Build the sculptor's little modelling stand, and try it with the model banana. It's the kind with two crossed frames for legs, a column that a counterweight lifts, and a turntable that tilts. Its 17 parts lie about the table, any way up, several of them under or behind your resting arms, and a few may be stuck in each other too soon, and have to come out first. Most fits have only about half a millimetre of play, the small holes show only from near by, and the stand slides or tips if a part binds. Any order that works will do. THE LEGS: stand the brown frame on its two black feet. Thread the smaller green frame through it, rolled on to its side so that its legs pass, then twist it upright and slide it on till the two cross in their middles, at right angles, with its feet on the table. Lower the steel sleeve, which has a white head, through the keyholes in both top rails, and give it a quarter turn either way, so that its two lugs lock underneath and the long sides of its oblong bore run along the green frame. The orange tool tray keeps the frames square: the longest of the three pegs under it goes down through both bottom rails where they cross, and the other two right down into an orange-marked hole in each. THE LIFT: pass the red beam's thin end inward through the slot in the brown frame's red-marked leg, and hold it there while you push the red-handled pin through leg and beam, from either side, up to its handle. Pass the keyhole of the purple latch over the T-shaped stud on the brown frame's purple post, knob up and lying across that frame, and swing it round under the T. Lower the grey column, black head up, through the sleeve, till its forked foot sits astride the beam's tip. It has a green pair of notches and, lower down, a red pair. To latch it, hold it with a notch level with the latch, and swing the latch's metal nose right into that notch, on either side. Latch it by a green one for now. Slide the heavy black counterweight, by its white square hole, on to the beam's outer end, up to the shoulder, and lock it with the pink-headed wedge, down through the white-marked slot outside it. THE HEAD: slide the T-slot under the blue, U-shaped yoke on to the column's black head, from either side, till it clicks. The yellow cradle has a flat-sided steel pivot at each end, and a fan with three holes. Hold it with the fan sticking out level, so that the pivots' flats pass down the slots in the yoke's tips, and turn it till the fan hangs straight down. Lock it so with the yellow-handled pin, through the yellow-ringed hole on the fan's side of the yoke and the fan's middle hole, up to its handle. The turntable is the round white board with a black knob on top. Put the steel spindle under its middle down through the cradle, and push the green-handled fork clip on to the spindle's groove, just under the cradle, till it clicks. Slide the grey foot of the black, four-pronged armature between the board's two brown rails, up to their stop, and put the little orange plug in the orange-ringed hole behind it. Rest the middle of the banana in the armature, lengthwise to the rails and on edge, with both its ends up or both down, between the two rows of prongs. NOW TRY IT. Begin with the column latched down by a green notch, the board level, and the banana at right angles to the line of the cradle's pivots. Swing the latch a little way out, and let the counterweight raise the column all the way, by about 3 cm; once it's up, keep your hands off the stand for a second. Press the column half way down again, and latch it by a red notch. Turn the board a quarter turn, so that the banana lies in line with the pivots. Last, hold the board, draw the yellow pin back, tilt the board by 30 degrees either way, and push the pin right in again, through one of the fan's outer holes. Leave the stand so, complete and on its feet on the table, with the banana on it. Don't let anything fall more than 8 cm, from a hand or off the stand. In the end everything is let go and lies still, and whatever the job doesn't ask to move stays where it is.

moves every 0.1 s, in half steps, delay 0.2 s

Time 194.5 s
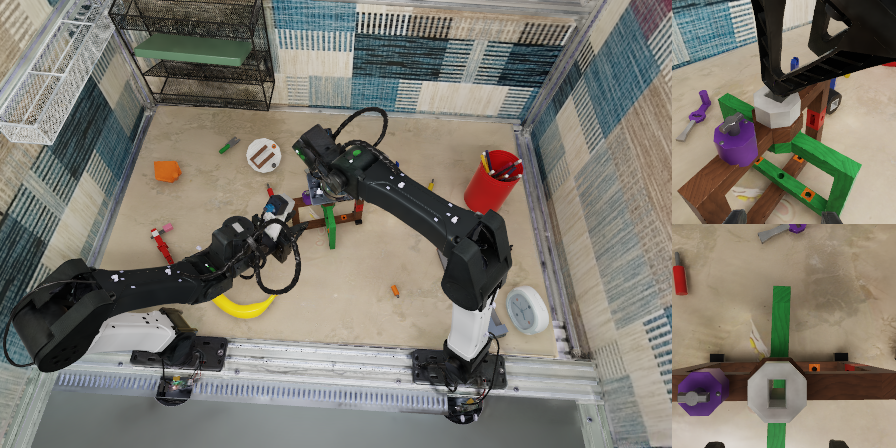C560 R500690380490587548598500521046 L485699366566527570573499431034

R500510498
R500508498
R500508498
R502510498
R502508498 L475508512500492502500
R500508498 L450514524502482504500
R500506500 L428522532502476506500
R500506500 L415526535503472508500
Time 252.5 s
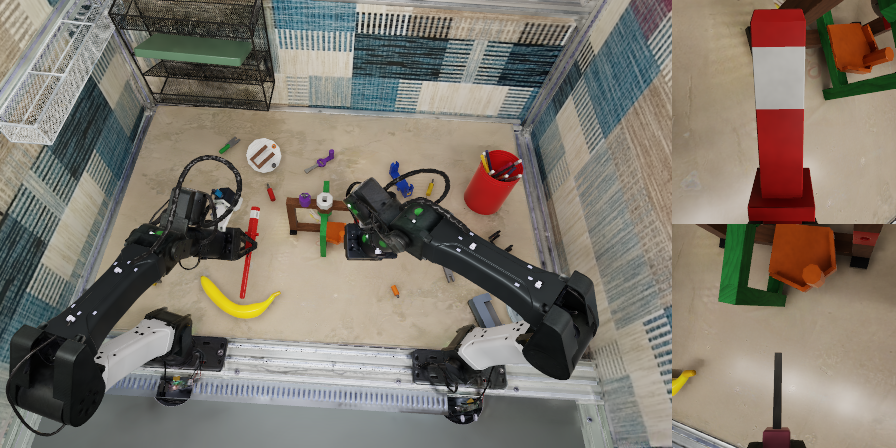C560 R514695346469590529595529512011 L458707352560573534580447471014

R552546526534526477490
R550546524532524479490
R552550524532524479490
R549550530537526483490
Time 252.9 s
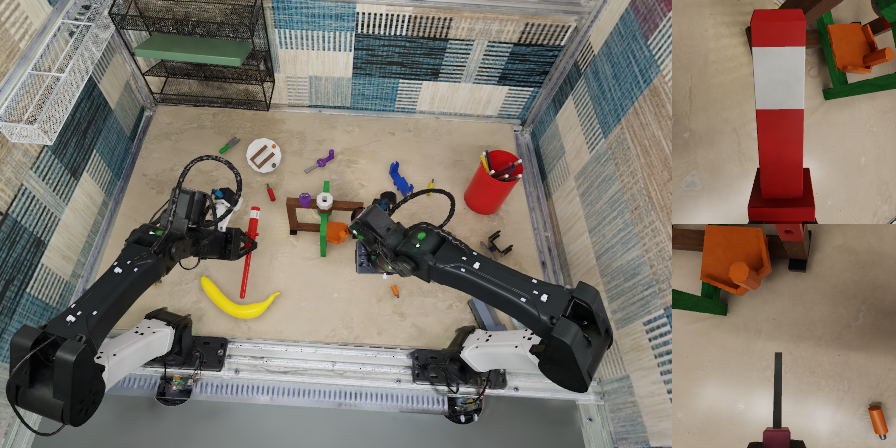C560 R523705345481589541598517507011 L458707352560573534580447471014

R546550526535524483490
R542546525533522485490
R534534527531520489490
R530528526529518492490
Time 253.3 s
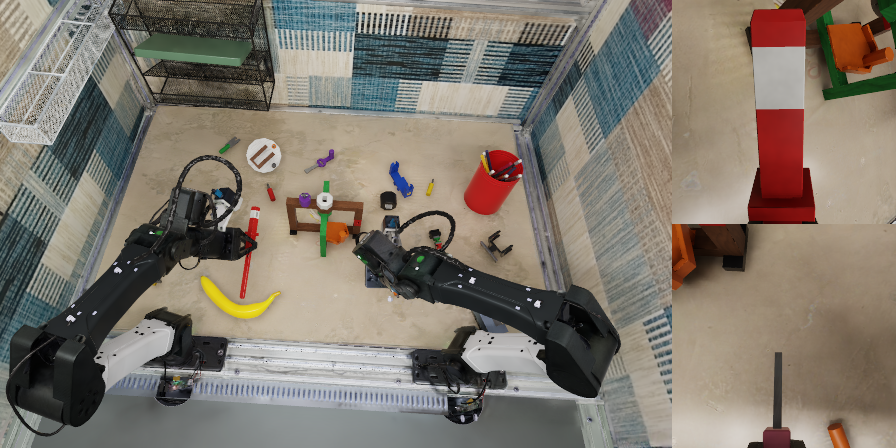C560 R531716345493586551600508500011 L458707352560573534580447471014

R522516524525516492490
R518510521521514492490
R516508519519512492490
R519516513515512491490
